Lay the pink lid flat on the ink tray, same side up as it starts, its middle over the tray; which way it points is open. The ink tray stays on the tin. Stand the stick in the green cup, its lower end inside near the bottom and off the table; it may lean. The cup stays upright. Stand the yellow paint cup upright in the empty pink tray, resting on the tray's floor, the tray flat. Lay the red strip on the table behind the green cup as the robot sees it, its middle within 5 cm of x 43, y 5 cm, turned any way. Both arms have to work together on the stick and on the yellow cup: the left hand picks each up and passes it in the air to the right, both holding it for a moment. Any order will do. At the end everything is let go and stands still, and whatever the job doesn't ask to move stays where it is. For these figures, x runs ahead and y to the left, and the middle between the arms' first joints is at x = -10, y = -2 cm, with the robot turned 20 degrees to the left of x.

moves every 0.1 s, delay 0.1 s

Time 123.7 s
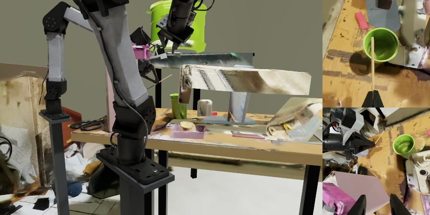C512 R505493451484566574582551472033 L495525493568572488488494401002

R515504542490511506494 L518463482497514473500
R512507539491510505500 L518463483497514474500
R511506529493509503500 L515464487499511477500
R510507525494509501500 L514463489499510478500
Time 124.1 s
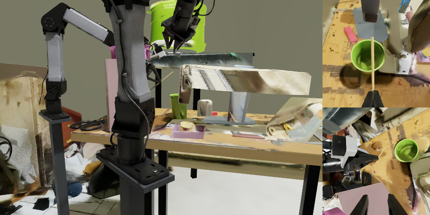C512 R507493464482571568574555463027 L497524488575562477477492403002

R509507521495508500500 L513465491499509479500
R508507523495506499500 L511468492500508480500
R508508521496506499500 L510469493500507482500
R508508518496505498500 L509470495500506483500
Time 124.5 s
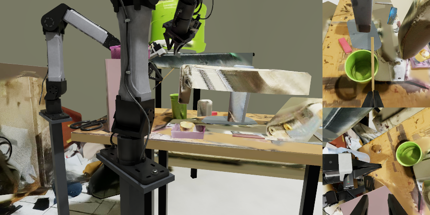C512 R508494471481573566570557457027 L499522486579555472471492405002

R507507515497505498500 L508471495500506484500
R508505515497504497500 L507473496500505485500
R507505514497504497500 L507474497501505486500
R507506514497504497500 L507475497501505486500
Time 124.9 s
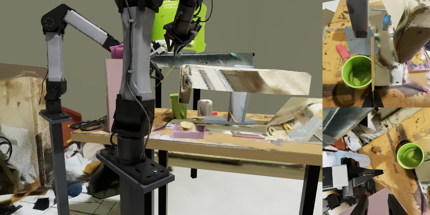C512 R508495475481574564568557454027 L500520484581550468467492406002

R506507513497504497500 L507476498501505486500
R506507510498504497500 L506478498501504488500
R506506508498503497500 L505479499501503489500
R507505507499503496500 L505480500501503489500
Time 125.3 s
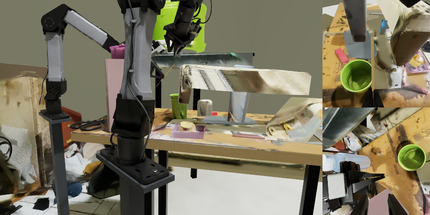C512 R508496476481575563567557453027 L500519484582547466465493406002

R506505507499503496500 L505481500501502490500
R506504506499502496500 L505481500501502490500
R506504507499502496500 L504482500501502491500
R506503506500502496500 L503485500501501493500
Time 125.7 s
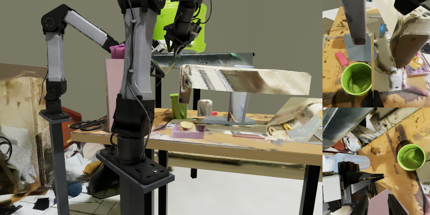C512 R508496476482576563567556452027 L501517484583544465464494407002

R505502505500502497500 L501489500501501495500
R504499504 L500492500501500497500
R503498504 L500495500
R502498504
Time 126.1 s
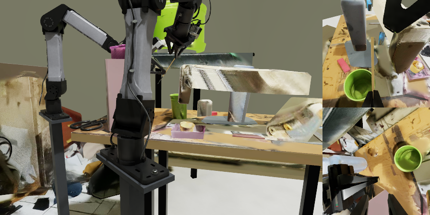C512 R509498477484577561567554449027 L501514484585540465463497407002

R501498503
R500498502 L500502500
L500502500
L500502500
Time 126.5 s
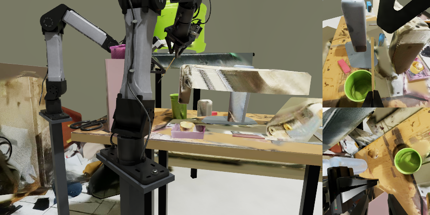C512 R510497478485577563568554450027 L501513484585539465463498407002

hold
L500502500
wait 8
R499504503500499500494
R499507506500499500494
R499510508
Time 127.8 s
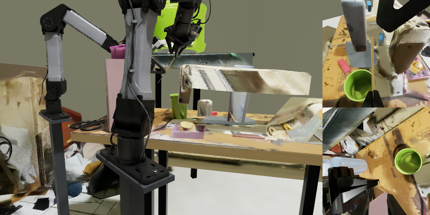C512 R510497478485576563568554450024 L501514484585540465463497407002

R500513509
R500514507
R500516506
R500517505
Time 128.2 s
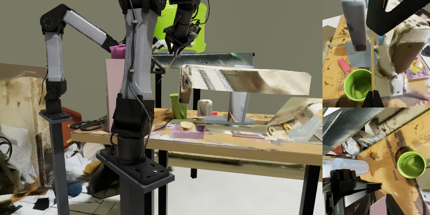C512 R509497480485575564569555452022 L501514484585540465463497407002

R500518506
R501517505
R501515503
R501514501
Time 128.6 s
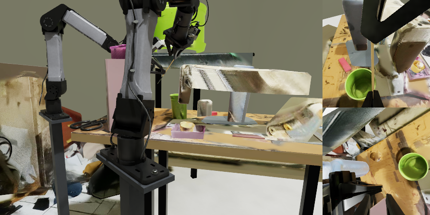C512 R509499482485575564569555452022 L501514484585540466464498407002

R501513501
R501513500
R501513500
R501511500
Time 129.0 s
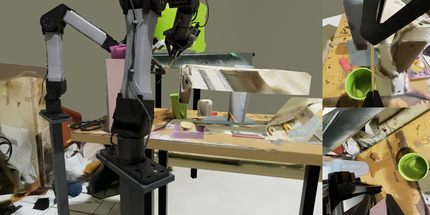C512 R509500482485575564568555452022 L501514484585541466464498407002

R501507500
R501502500
hold
hold
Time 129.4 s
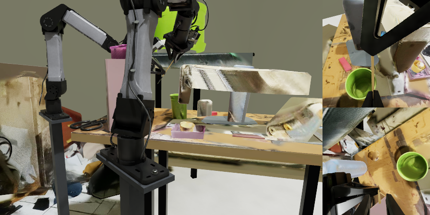C512 R509502482484576563568554451022 L501514484585541466464498407002

hold
hold
R500499499500500500494
R500499499500500500494
R500500499500500500489
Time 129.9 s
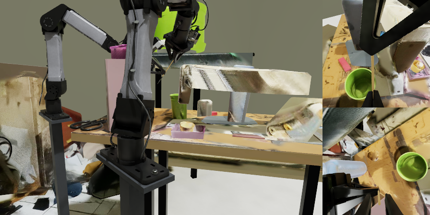C512 R509502482485576563568554451018 L501514484585540466464497407002

R500499499500500500490
R500499499500500500492
R500499499500500500495
R499498499
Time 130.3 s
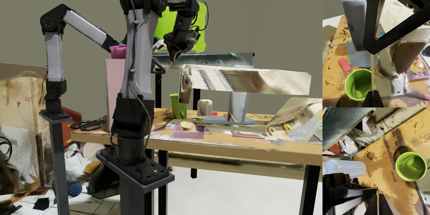C512 R509503482485577562568554450003 L501514484585540466463498407002

R499498499
hold
R499498499
R499498499501500501504
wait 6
R499498500
R499498500
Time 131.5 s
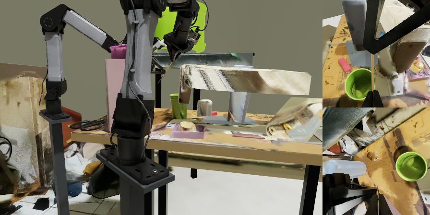C512 R509503482485577563568554450003 L501514484585540466463497407002

R499498500
R499498500
R499498500
R499498500
R499498500
hold
R499498500
hold
L500499500500500500520
L500500501500500500520
L500500500500500500512
hold
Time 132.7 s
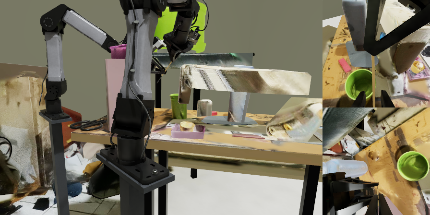C512 R509502482484576563567555451003 L501514484585540466463498407021

R502500499
R502500499
R502501499 L492498504
R502501500 L484494507
R504501501497504495500 L471489506
R506501503495508492500 L458487505501500503500
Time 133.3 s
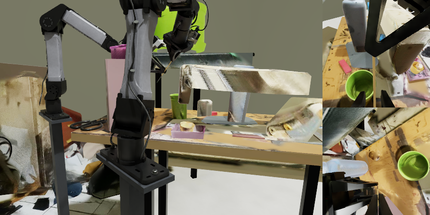C512 R509502482484576563567555451003 L500512484586538465463498407021

R507501503494511490500 L455492503502500505500
R508499504493513489500 L453499502502500508500
R511497504493514488500 L451507503502499510500
R514497504493515488500 L450513504501499511500
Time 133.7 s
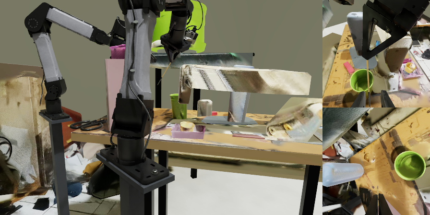C512 R508503483493579561568548444003 L489501485587535466464501407021

R515502503491516488500 L449513508501500511500
R515507503489516489500 L449513511501500510500
R515511503488516489500 L450515512501501510500
R515514503487516489500 L450517512501502511500
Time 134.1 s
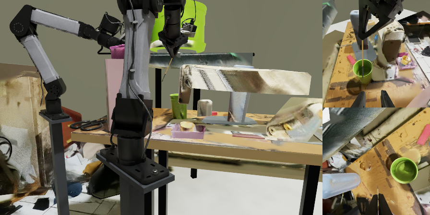C512 R509499485509580559565540436002 L476497489587537469465503406021

R515516501486517489500 L450518513501503511500
R515514501487516488500 L452520513500504511500
R516513501486518487500 L464521505499504510500
R517512501485520485500 L477521496498505509500
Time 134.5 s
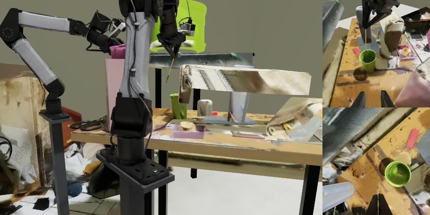C512 R511499486523583552560530426002 L464496496587540471467505406021

R517512501484522483500 L486521491498505508500
R517514498483523483500 L489519493498504507500
R517524494483522484500 L491517494498503507500
R517533492483520485500 L492517495497502506500
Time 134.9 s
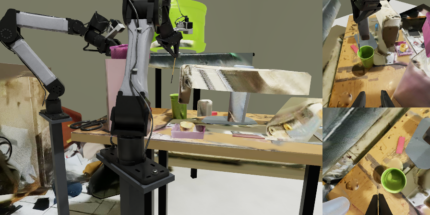C512 R513499490540582541549518415002 L461497495585542469464504407021

R515540489485515488500 L493515496498501505500
R513540491489510490500 L495511497498500504500
R510542492491506492500 L497503499
R508539497495504493500
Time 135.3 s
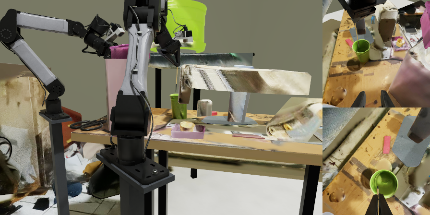C512 R515510488549583525540504408002 L459501494583545467463500407021

R508526502501503493500
R508519504504503493500
R508515504505503493500 L501498500
R508516504504503494500
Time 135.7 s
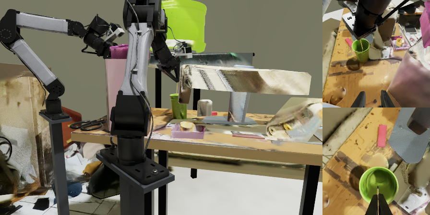C512 R515525487550584521539499408002 L459501494582546467463500407021

R508515503503503494500
R507513502502503494500
R507509501502503494500
R507506501502503494500 L501498501
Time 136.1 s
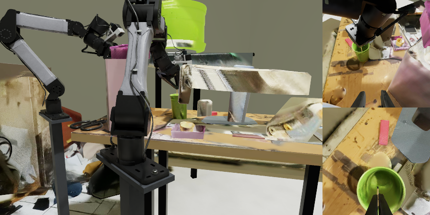C512 R515531488550584522539501408002 L459501494582546467463500407021

R507502500501502494500 L501498501
R507500499501502494500
R507500498499502494519
R507500497499502495519
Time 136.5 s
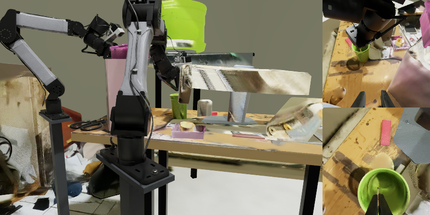C512 R515533488551583524539503408005 L459501494582546467463500407021

R506500497498502495513
R506500496498502495500
R506500496498502495500
R506500496498502495500
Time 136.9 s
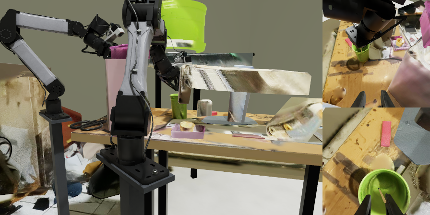C512 R515533489551582524538503408020 L459501494582546467463500407021

R504488497498502496500
R502477498
R500477499
R499474500
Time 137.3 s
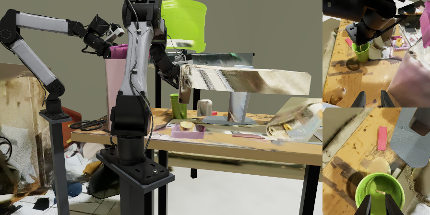C512 R517529488555580523537502407020 L459501494582546467463499407021

R498478496497500501500
R498478495496500501500
R498482495496500501500
R498488495496499501500
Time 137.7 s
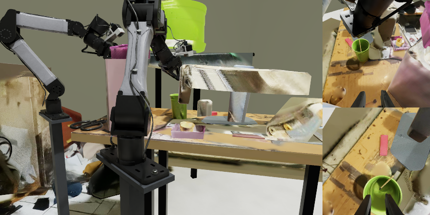C512 R517521489556579525537504407020 L459501494582546467463499407021

R498493494495499501500
R497494495495499501500
R498492497496499501500
R498492498496500501500
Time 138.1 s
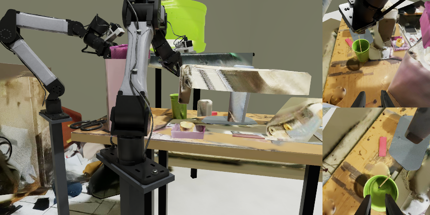C512 R517517488556579525537503407020 L459501494583545467463500407021

R498495498495500501500
R498500498495499501500
R497508498494499501500
R497513497493499501500
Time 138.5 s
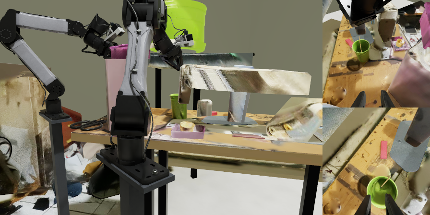C512 R517512489556579526537505407020 L459501494583545467463500407021

R497513498494499501500
R498513498494499501500
R498513498494499501500
R498512499494499501500
R498510500495500501500
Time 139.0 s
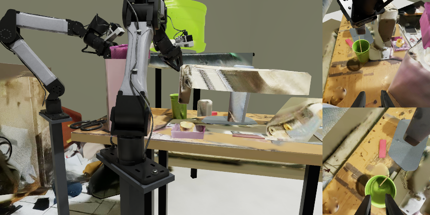C512 R517513488556580524537503407020 L459501494583545467463500407021

R499503501
R499497501
R500495500
R500497500
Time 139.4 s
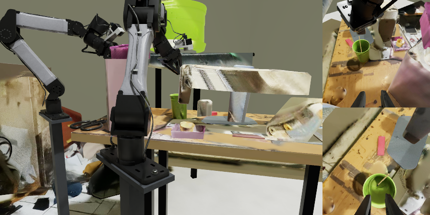C512 R517516488555581521537499407020 L459501494583545467463500407021

R500497500
R500497500
R500497500
R500497500
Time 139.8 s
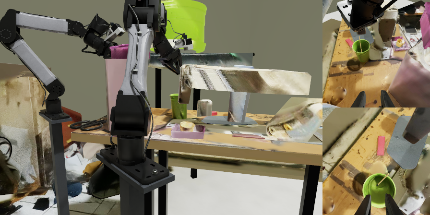C512 R517516488555581521537499407020 L459501494583545467463500407021

R500498500
R500498500
R500498500
R500498500
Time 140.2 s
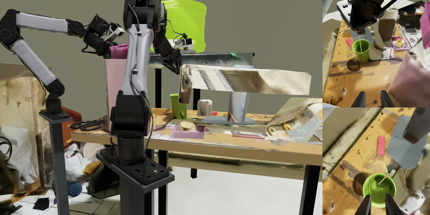C512 R517515488555581521537499407020 L459501494583545467463500407021

R500498500
R500498500
hold
hold
